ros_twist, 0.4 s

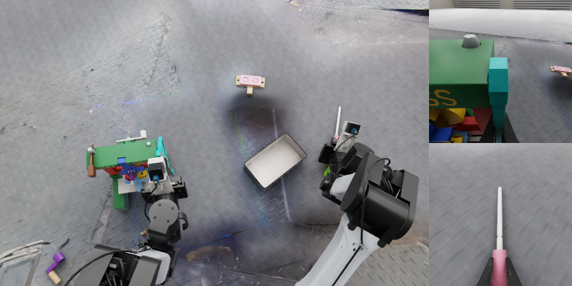R 379 -528 13, 72 -44 -54, -53 -85 0, 14. L 411 -2 167, 97 -13 -22, -13 -99 0, 8. Camera 165 -64 875, 34 -10 -93, -29 -96 0

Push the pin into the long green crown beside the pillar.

right_twist: {linear: {x: 0.001, y: 0.006, z: 0.054}, angular: {x: 0.00, y: 0.00, z: 0.04}}
right_gripper: {position: 0.000}
left_twist: {linear: {x: 0.000, y: 0.000, z: 0.000}, angular: {x: 0.00, y: 0.00, z: 0.00}}
left_gripper: {position: 0.000}
